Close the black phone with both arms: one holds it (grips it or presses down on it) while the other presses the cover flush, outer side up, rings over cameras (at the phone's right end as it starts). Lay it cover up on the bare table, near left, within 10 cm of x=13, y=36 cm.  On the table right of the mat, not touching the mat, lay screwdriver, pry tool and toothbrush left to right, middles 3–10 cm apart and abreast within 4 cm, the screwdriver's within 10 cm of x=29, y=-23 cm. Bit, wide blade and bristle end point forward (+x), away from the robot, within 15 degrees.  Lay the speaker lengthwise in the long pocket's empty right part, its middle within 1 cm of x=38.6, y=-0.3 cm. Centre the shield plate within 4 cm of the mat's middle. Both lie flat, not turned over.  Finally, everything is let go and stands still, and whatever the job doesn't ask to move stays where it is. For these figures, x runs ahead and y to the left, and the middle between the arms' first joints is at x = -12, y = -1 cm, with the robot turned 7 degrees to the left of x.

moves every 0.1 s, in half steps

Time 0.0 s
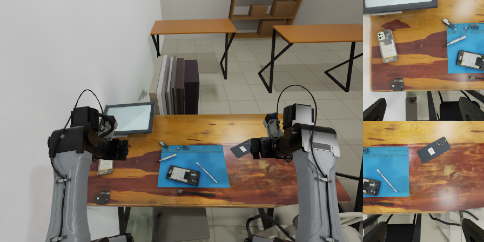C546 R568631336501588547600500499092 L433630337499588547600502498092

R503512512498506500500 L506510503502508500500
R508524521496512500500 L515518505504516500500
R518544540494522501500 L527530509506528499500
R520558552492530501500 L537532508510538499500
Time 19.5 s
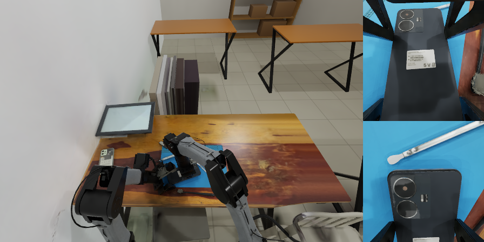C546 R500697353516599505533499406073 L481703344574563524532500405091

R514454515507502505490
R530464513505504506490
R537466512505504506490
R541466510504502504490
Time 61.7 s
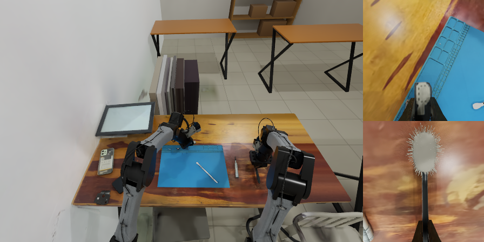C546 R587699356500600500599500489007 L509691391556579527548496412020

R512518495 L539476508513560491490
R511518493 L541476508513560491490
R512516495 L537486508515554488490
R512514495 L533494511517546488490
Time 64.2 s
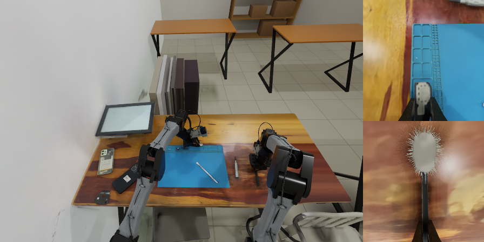C546 R588705355500600501599500488007 L518697390566575498499498400020

L496508504
L499496508506504499490
L501488510508500497490
L501488512508500497490
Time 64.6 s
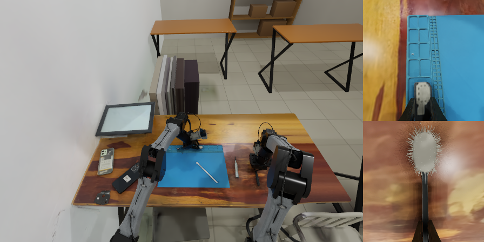C546 R588705355500600501599500488007 L518702390566575496497498400020

L498494504
L498490504
L496494504
L496492502
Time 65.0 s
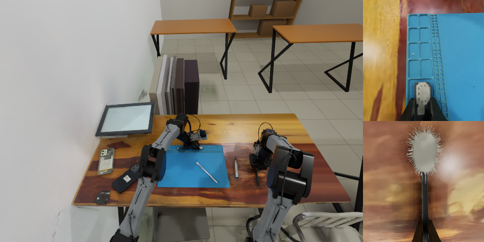C546 R588705355500600501599500488007 L519703390567574496496499400020

L494494503
L492498501
L490498501
L490498501501498506490
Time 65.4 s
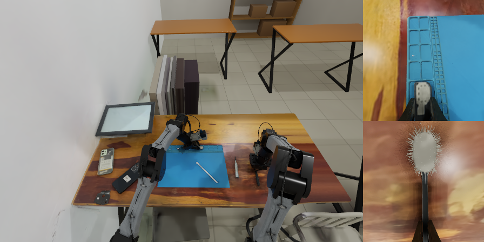C546 R588705355500600501599500488007 L519703391569573497496499400020

L490498501501496506490
L490498501501496506490
L490498501501496508490
L488498501499496508490
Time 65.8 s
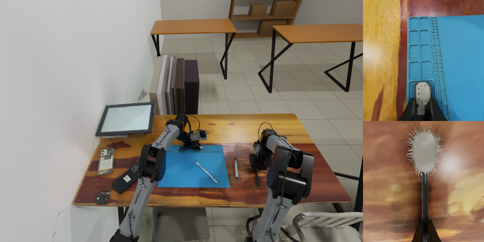C546 R588705355500600501599500488007 L519703391569572497495500400020

L488498501499496508490
L490496503501496508490
L490496503501496508490
L490496503501498506490
L492496503
L494496505
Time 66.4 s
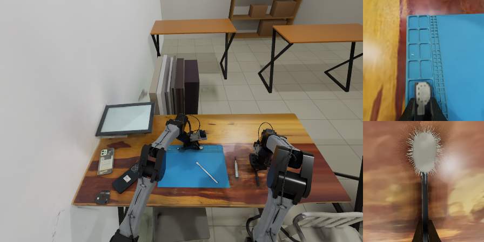C546 R588705355500600501599500487007 L519703390568573496496499400020

L494496505
L496496504
L498496504
L498496504
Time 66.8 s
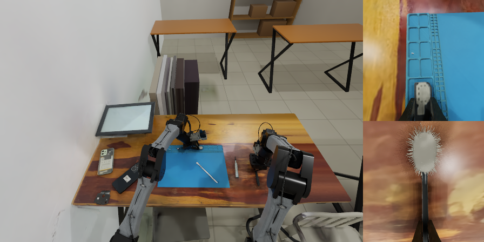C546 R588705355500600501599500487007 L518703390567574497496499400020

R500500500498500500515 L498496504502500500514
R500500500498500500515 L500496504502500500513
R500500500500500500511 L500496504502500498511
L502496500500500498508
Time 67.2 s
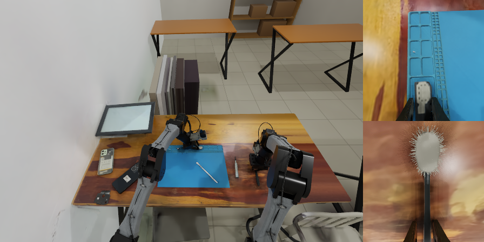C546 R588705356499600501599501487021 L518703391566575498497500400024

L502496500500500498508
L502498500500500498508
R507474511502500496500 L503470508504500498508
R512450523508500495500 L505442514508500495508
R513426525507500493500 L508422515513500493506
R511404527512500495500 L511418513515502486500
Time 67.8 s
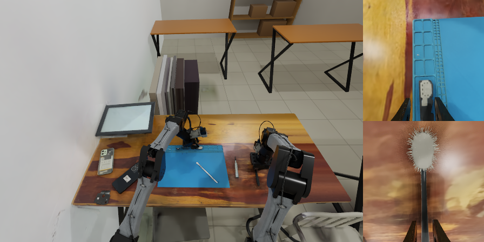C546 R588702355499600499599501487021 L518698392565576500497502400032

R490402523512494495500 L493418493503496494500
R472402517512488495500 L478396480500490496500
R449416515514480495500 L458400468498484498500
R428424522517472494500 L446418459500478498500
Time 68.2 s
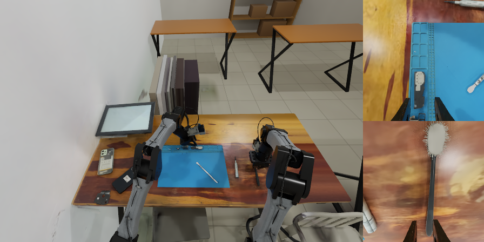C546 R584697354499600496600501491021 L512688388563577503503501400032

R427436518516470496500 L450446463500480498500
R424452502510468497500 L445472455496478500500
R421460496508468499500 L443488452496476500500
R425460498510470499500 L449490453496478500500
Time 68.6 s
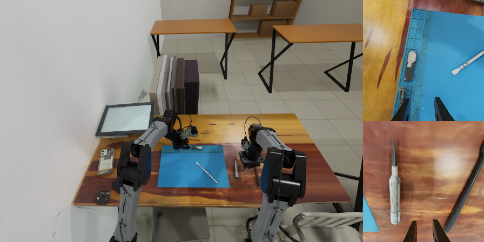C546 R572696353499600494600501506021 L502686381559580509515500401032

R422454504512468499500 L449482459498478500500
R416452509514464499500 L450476463500478498500
R429452511516468498500 L463476470500484498500
R425452510516468500500 L473478477502488496500
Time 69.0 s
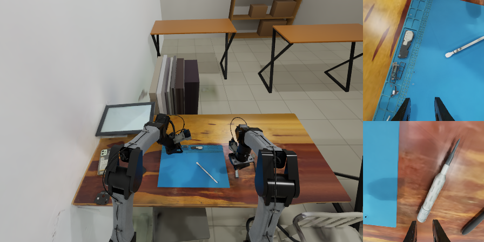C546 R561696352500600493598502521021 L493686376555582514526499404032

R423452510516468500500 L482480482504490496500
R431454511516470500500 L488484483502494496500
R425454510516468500500 L497482490501496494500
R420454508514466503500 L504482496503498494500
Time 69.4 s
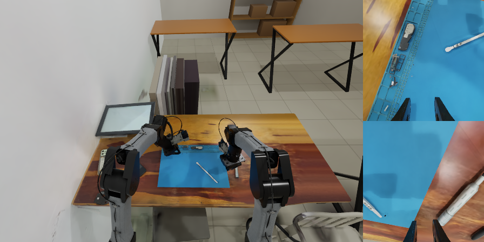C546 R550696351500600494594502534021 L490686374554583516530499405032

R428454507514470503500 L508482495503500492500
R422454508514468503500 L508480497505502491500
R419454510514468503500 L508480497505502491500
R425454512515470505500 L508480497505502491500
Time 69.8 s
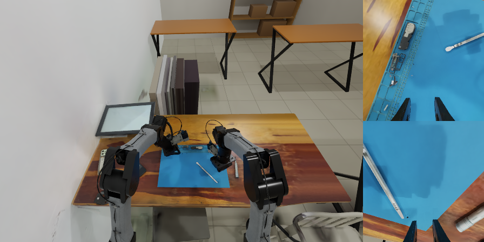C546 R539696350501600494588502548021 L490685374554583517531499405032

R431456515515472505500 L508482495503502492500
R440460518515476505500 L508486497501502494500
R440464518515476505500 L506494497
R448466518513480505500 L504498498
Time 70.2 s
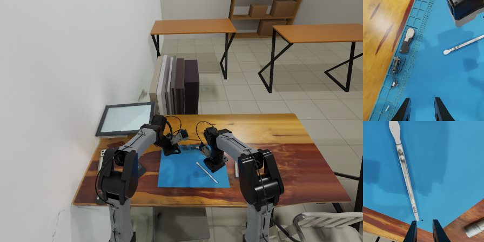C546 R531696349501600495582502557021 L490683373556581518530500405032

R456474521513484505500
R462478522511486505500
R464484520511486505500
R466484520511486505500
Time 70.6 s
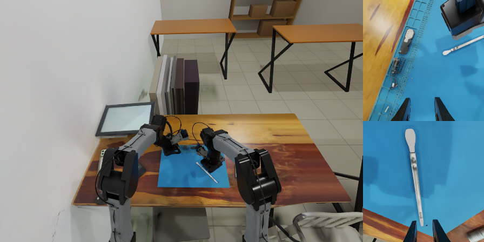C546 R529697349501600496580501560021 L491683373557581517530500405032

R468482517511488505500
R473486515508490503500
R477490512508492503500
R481488512506492503500
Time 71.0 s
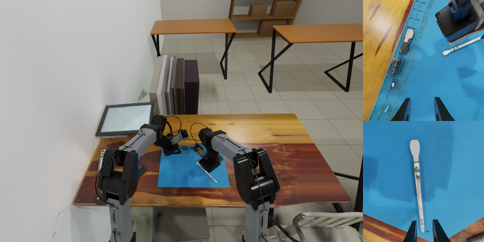C546 R527698350501600498579501561021 L491683373556581517530499405032

R483484508506492503500
R483484506504492502500
R483482506504492502500
R483482506504492502500
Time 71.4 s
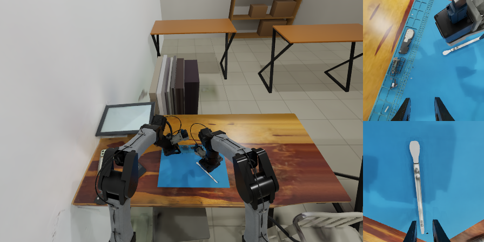C546 R527698350501600498579501562021 L491683373556581517530499405032

R483478506506492503500
R487478507506494503500
R491478509506496503500
R493480509506498503500
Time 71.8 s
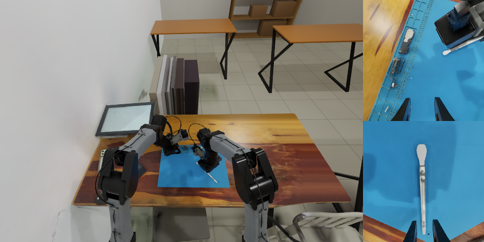C546 R525698351501600498577501564021 L491683373556581517530499405032

R495482509506500501500
R496484504
R498486504
R500488504
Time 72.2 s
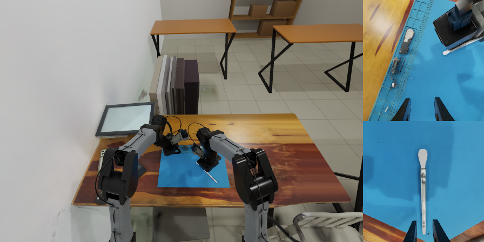C546 R525697351500600500576500565021 L491683373556581517530499405032

R500490502
R500494500
hold
hold
hold
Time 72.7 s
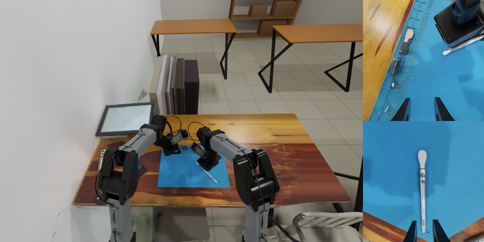C546 R525696351500600501576500565021 L491683373556581517530499405032

R500506500 L485504492498494502540
R498514498 L470506483499488506540
R500518496 L447506475497480510534
R500522496 L429506471497472512516
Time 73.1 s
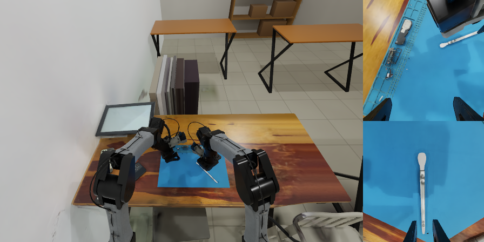C546 R524696352499600502576499565021 L486684369553583519536499407082

R501522492 L433506477497474512508
R503526488 L431510475495472513500
R505530487494502499500 L429514471493470513500
R505532485492502499500 L435514475493472513500
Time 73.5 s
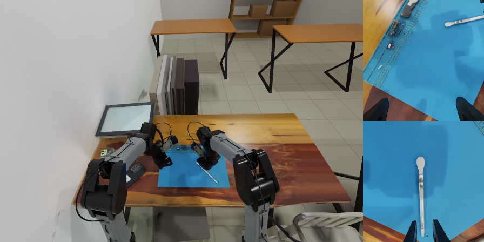C546 R524696353499600503576499564021 L475685363544586524549499413086

R506536483492502499500 L431512475495472513500
R506538483492502499500 L427512471493470513500
R508540481492502497500 L433514473493474513500
R508540481492502497500 L431514473493472513500
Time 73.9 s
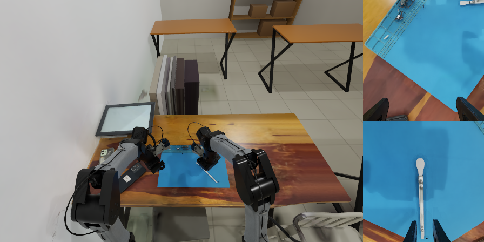C546 R524697353499600504576498564021 L465686358536589527561500421086

R508540483492502497500 L428516465489470513500
R508540481490502497500 L432514469489474511500
R508540481490502497500 L430514467489472511500
R508542481490502497500 L428516461487472511500
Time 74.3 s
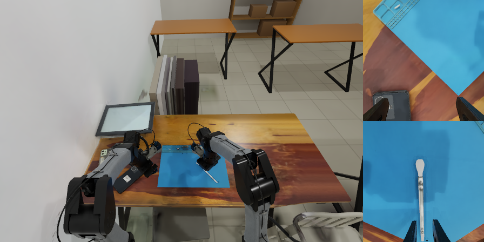C546 R524698353498600505577498564021 L454687352527592528572500430086

R508542481490502497500 L434518463487474511500
R508544481490502497500 L432516465487474511500
R508546479489502495500 L428518461487472511500
R508546479487502495500 L434516463487474509500
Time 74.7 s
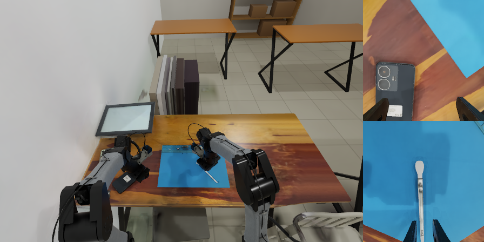C546 R524698354498600505577498564021 L443688346518595526581501441086

R510546479487502495500 L432516461487474509500
R508546479488500497500 L429516459485472510500
R508546479487500495500 L436516462485474508500
R510548477487500495500 L434516461485474508500
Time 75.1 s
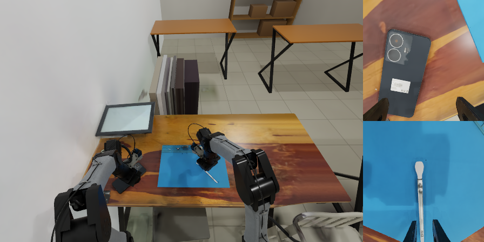C546 R524699354498600506577498564021 L433690340511597523589501454086

R510548477487500495500 L429516457485474508500
R510548477487500495500 L436514460485476508500
R508546479487500495500 L435514458485476508500
R508546479487500495500 L431516455483474506500
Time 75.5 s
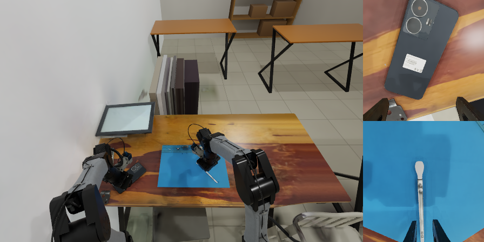C546 R524699354498600506577498564021 L422691334505598518594501467086

R508546479487500495500 L437516458485476506500
R508546479487500495500 L435516458483476506500
R508540479487500495500 L435518456482476504500
R505524487492500499500 L437520458482478502500
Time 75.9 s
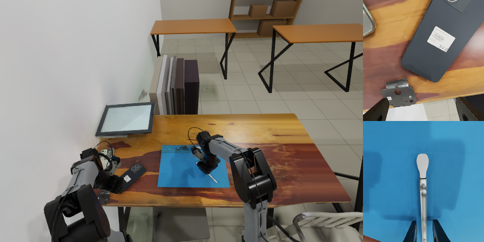C546 R524704351500600501577500564021 L411692328500599514598502482086

R502510496 L442520466482480502500
L451518473482484502500
L454512479486486501500
L457508488490488503500
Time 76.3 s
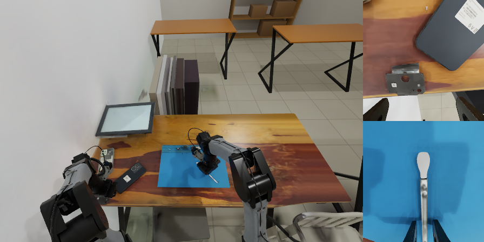C546 R525704351500600501577500564021 L405694322500600506600501492086

L464504498492492503500
L470504499492494501500
L470504499492494501500
L470504497494494501500
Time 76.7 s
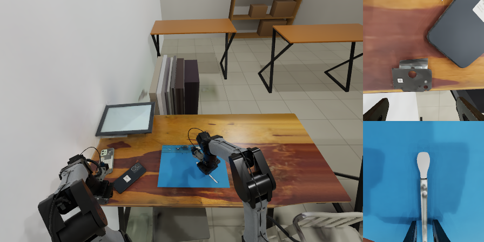C546 R525704351500600501577500564021 L402694321499600504600501496086

L470504497494494501500
L476510500494496501500
L480514504
L485514506
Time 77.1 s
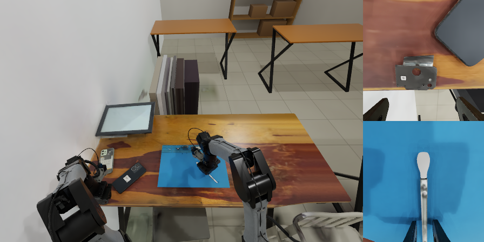C546 R525704351500600501577500564021 L401695319499600503600501498086

L486510505
L486508505
L486508505
L486508505
L486508505
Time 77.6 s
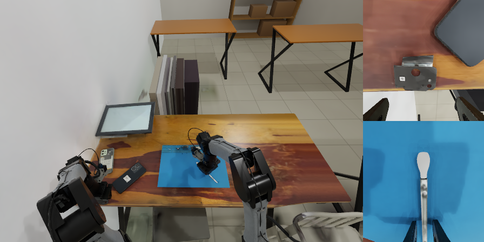C546 R525704351500600501577500564021 L401696319500600502600500498086

L487504507
L489500507
L493498507
L496498502
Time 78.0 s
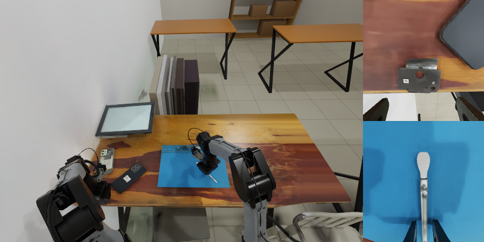C546 R525704351500600501577500564021 L399696320499600501600501498086

hold
hold
hold
hold
R500500498500500500479
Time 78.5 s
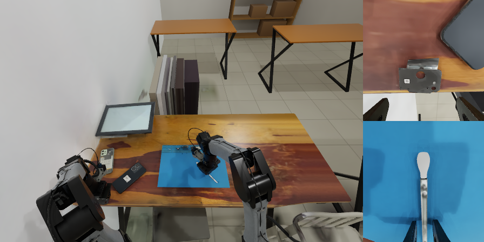C546 R525704351500600501577500564013 L399696320499600501600501498086

R500500498500500500479
R500502498498502500495
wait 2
R495476511502500502496 L498508498
R492450523506500503496 L494514497
R491426525508500503496 L496518496
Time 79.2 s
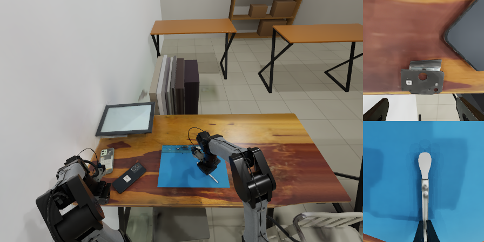C546 R525703351501600499577500564005 L398697321499600502600501498086

R489408527513500505496 L499520494
R506410521511508505496 L505522493
R524408520511514505496 L509526489
R548422521513526505496 L513526487
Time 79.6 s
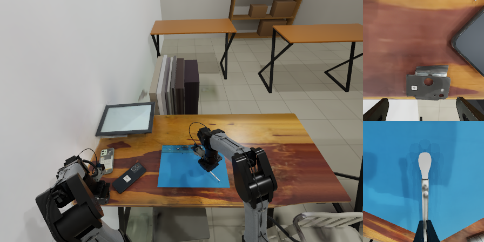C546 R527697350501600496579502562005 L396698322497600504600503498086

R569438525515536505496 L516528482495502494500
R556450520514530503496 L516526480493502495500
R560460512510532503496 L516526480493500495500
R567468503506534501496 L516528482496500496500
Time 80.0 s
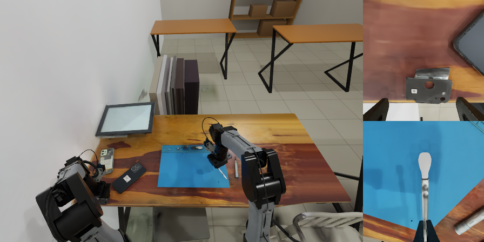C546 R538694353500600497588501547005 L396700322497600504600503497086

R555470502506528501496 L516526482496500496500
R563466507508532501496 L518524480493500495500
R569464509510536501496 L516524480493500495500
R551464509510528501496 L516522482493500495500
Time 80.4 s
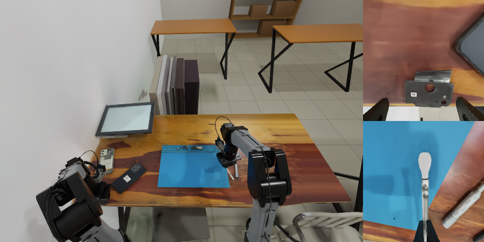C546 R549695354500600496595501531005 L396701322497600504600503497086

R561464508510532499496 L516524480493500495500
R568462511510534499496 L516524480495500494500
R553462511510528499496 L516522480496500496500
R564462515512532499496 L518522480493500495500
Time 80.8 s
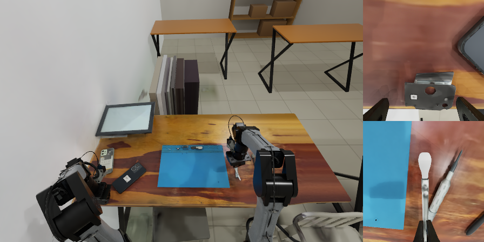C546 R559695354500600496599501515005 L396702322497600504600503498086

R570462519512536499496 L518520482493500495500
R554462518512528499496 L518520482495500494500
R559468522512530497496 L516520484
R561478524510530497496 L518520482496500496500
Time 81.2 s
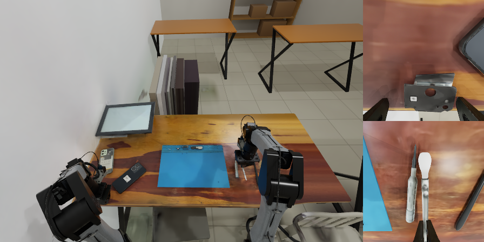C546 R569694355499600497600501499005 L396703322497600504600503498086

R555498524510528497496 L518520482496500496500
R546518521506524497496 L518518480493500495500
R530520517504516498496 L518516482493500495500
R515522510502508500496 L518516482493500495500
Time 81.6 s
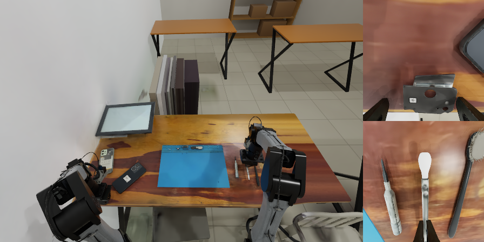C546 R575698357500600499599500489005 L396704322497600504600503498086

R507520507 L516514482496500496500
R504522504 L515512486
R504522500 L509506493
R504518502 L509506493
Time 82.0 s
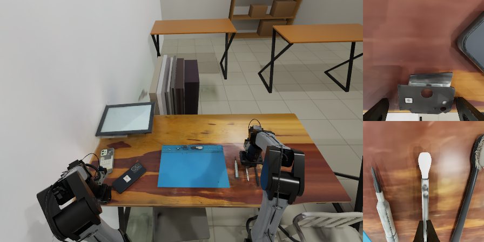C546 R576702357500600500599500488005 L397705321498600502600502498086

R504514502 L509506493
R502510502 L509506493
R502510502 L509506493
R502512504 L509506493
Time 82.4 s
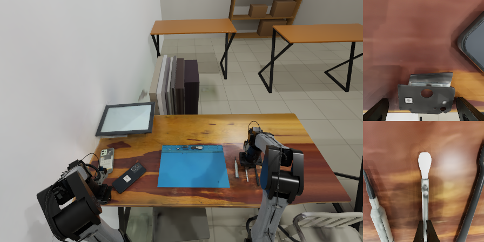C546 R576704357500600500599500488005 L397705321498600502600502498086

R502508504 L509506493
R502502502 L509506493
L509506493
L509506493
L509506493
L509506493
L509506493
L509506493
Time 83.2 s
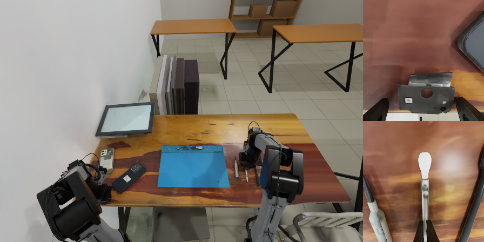C546 R576705357500600500599500488005 L397705321498600502600502498086

L509506493
R502502500500502498540 L509506493498500498460
R502502500500502498540 L509506493498500498460
R504502500500500498530 L505506493498500500460
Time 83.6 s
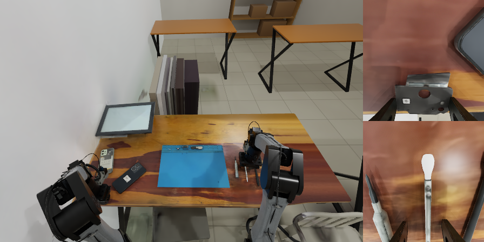C546 R575705358498600501599502487045 L398705321499600503600501498066

R500500500500500500508 L500500500500500500460
R500500500 L500500500500500500460
R500498500 L500500500500500500460
R500496500
R500494500
R500494500
R503468512504500498500 L491474511504500504490
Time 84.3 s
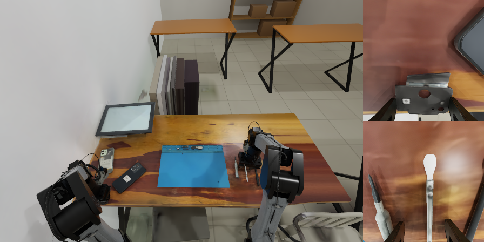C546 R575705358497600501599503487050 L398705321499600503600501498066

R505444526508500497500 L482450522507500505490
R507420529510500497500 L480426522509500507490
R507404531514498497500 L479408526511500509490
R500410498512498495500 L494416523511500509490
